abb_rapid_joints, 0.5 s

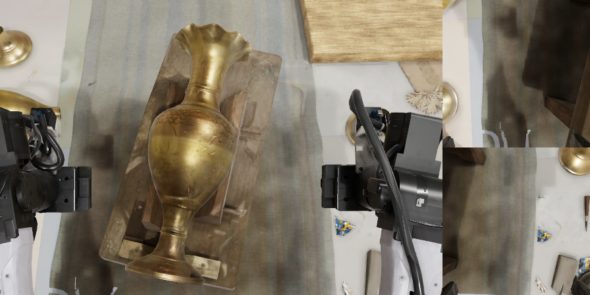R joints -13 78 99 -85 -7 -11, 277 -231 311, 47 2 -88, 1 -100 -1, 81. L joints 12 78 98 -84 6 11, 278 233 303, 45 -1 -89, 0 -100 1, 83. Camera 4 -3 970, 45 -3 -89, -1 -100 3
T_ROB_R: MoveAbsJ [-13.1,77.7,99.3,-84.5,-6.7,-11.3], vmax, fine, tool0;
T_ROB_R: g_MoveTo 80.7;
T_ROB_L: MoveAbsJ [12.0,78.2,97.8,-84.0,6.1,10.9], vmax, fine, tool0;
T_ROB_L: g_MoveTo 82.8;

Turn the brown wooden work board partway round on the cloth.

T_ROB_R: MoveAbsJ [-16.9,83.3,97.0,-76.8,-21.5,-7.0], vmax, fine, tool0;
T_ROB_R: g_MoveTo 69.8;
T_ROB_L: MoveAbsJ [2.8,63.5,97.0,-88.2,-0.2,-0.2], vmax, fine, tool0;
T_ROB_L: g_MoveTo 37.0;
